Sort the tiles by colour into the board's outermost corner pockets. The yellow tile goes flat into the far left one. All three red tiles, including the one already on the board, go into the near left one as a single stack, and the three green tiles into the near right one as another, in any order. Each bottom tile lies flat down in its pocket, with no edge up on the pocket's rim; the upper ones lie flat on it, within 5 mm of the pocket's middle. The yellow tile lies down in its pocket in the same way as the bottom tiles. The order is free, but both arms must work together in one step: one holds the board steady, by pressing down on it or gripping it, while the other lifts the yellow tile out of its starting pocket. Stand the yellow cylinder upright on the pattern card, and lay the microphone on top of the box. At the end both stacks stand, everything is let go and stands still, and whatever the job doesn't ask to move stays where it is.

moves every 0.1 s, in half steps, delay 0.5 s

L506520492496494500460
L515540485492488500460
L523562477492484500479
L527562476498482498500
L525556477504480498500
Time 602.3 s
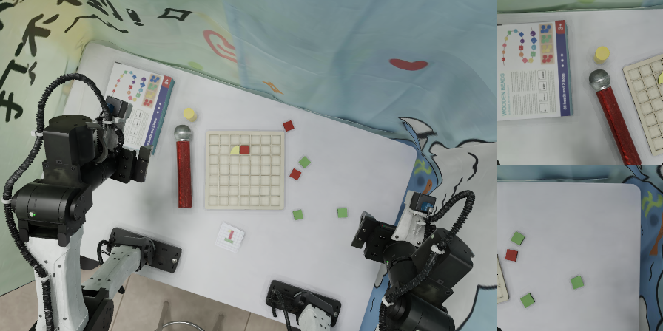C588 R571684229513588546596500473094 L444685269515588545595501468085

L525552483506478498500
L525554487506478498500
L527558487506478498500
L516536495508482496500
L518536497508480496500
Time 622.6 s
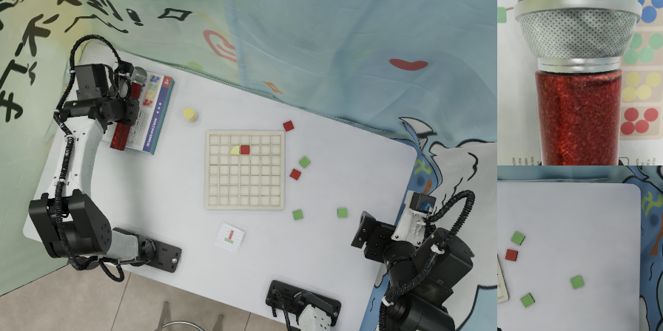C588 R571684229513588546596500473094 L424748299507596526596500473035

L498500500500500500516
hold
hold
hold
L500478498
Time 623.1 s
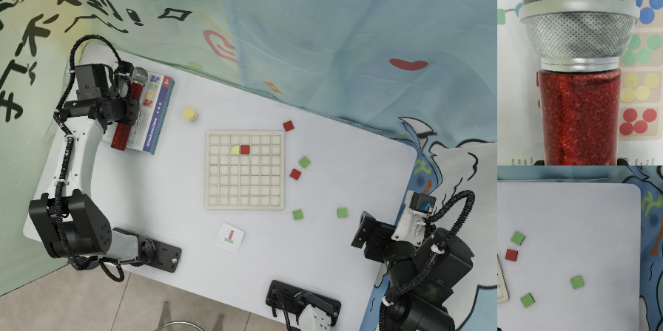C588 R571684229513588546596500473094 L424748299507596527596500473056

L500456498
L500430498
L500402500
L527396486510500497500
L552400469518500495500
L577424452522502493500
L595452449523502491500
L595478455521500489500
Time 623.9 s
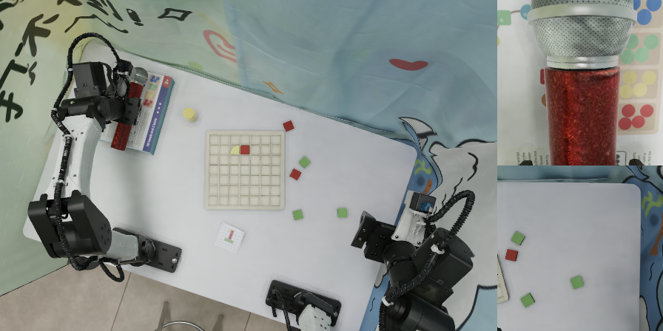C588 R571684229513588546596500473094 L424744300508596526596500473056

L590484471525496489500
L585480481531494490500
L581472489535492490500
L576472494539492490500
L566472502539490490500
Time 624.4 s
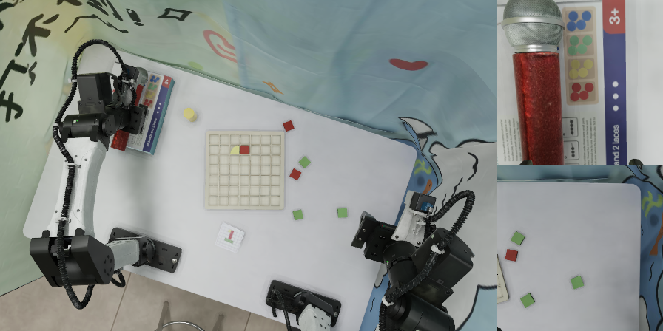C588 R571684229513588546596500473094 L436735291511594534595500469056

L550472509535488492500
L539474518537488492500
L533476524539488492500
L531478522537490492500
L524474527532492494500
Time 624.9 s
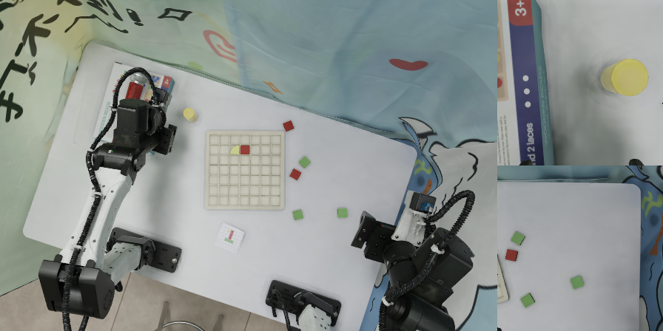C588 R571684229513588546596500473094 L453739283518589543594497466056

L516470535528492494500
L512470537526492495500
L510476531520494497500
L509484525516494499500
L509492523512494499500
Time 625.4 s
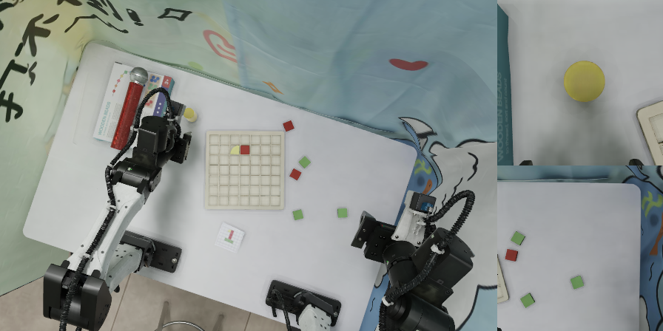C588 R571684229513588546596500473094 L459743282520583552594498467056

L507498520510494501500
L505496516510494501500
L505490514510494499500
L505486512510494499500
L505484512510494499500
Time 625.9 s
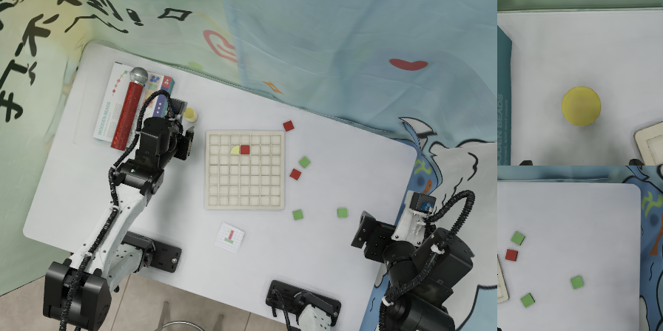C588 R571684229513588546596500473094 L460741285521579558595499468056

L503486510508496500500
L503486510508496500500
L504488508508496500500
L502490508506496500500
L500492506
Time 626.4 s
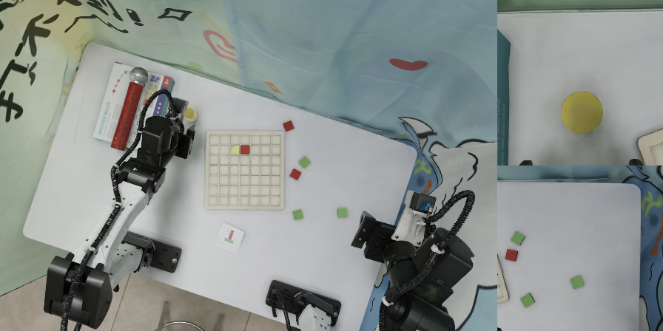C588 R571684229513588546596500473094 L461743286521579558595499468056

L498494502
L500496502
L500496500
L500496500
L502496500
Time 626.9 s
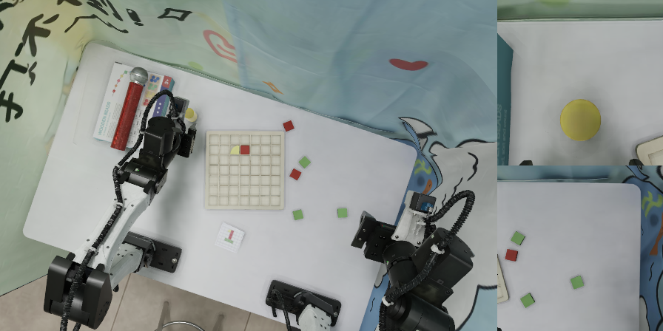C588 R571684229513588546596500473094 L461742287519577561595500470056

hold
hold
L500496500
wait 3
L506508508
L509520519
L511530527
L512540529
L511536527
L511526527
L511520525
L511518525
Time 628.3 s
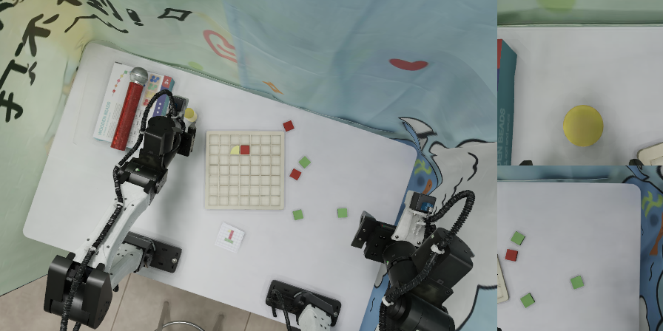C588 R571684229513588546596500473094 L462742289519576562596500470056

L509516523
L509516523
L509516523
L509514523
L509508521
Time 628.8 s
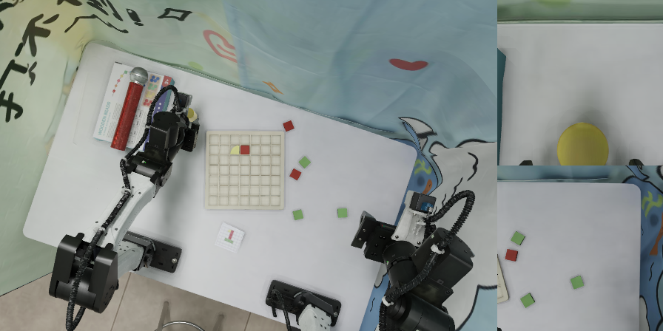C588 R571684229513588546596500473094 L462748291519577561595500470056

L507504518
L507502518
L507502516
L507502516
L505502512
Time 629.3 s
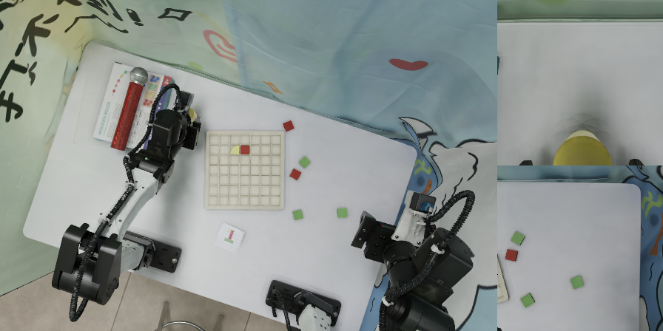C588 R571684229513588546596500473094 L463750293519577561595500470056

L504502506
hold
hold
hold
hold
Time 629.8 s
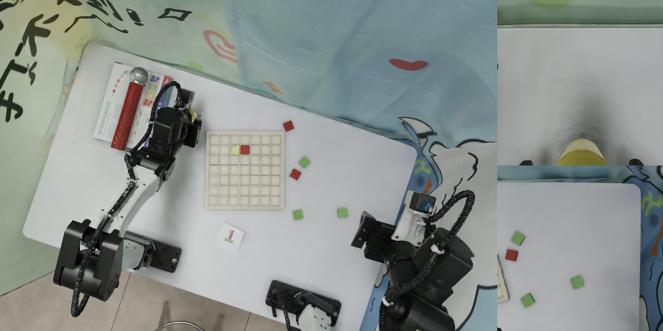C588 R571684229513588546596500473094 L464750295519577561595500470056

L500500500500500498495
L500500500500500498495
L500500500500500498494
L498500500500500500494
L498502498500500500494
L498502498500500500494
L498502498500500500494
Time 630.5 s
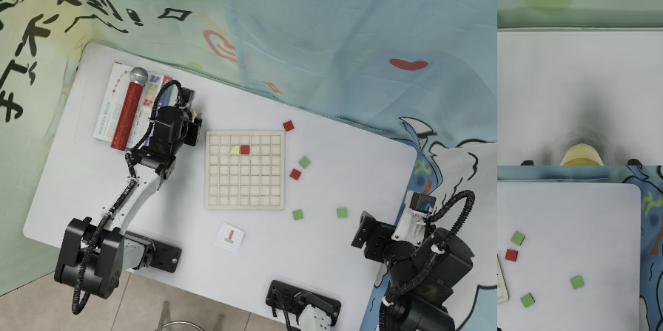C588 R571684229513588546596500473094 L464750295519576562596500470051

L498502498498500500494
L498502498498500500494
L498502498498500500494
L500502496498500500494
L500502496498500500494
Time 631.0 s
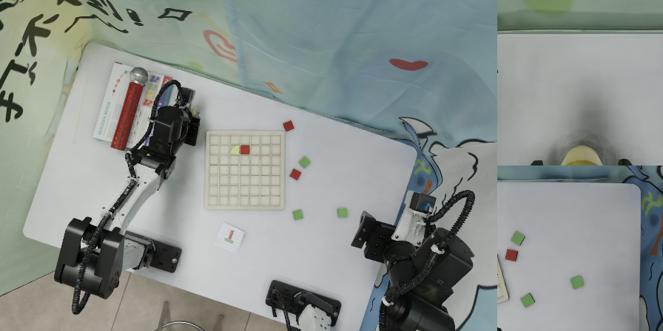C588 R571684229513588546596500473094 L464750295519576562596500470042

L500502496498500500494
L498502498498500500494
L498502496498500500494
L500502496498500500495
L500502496498502500495
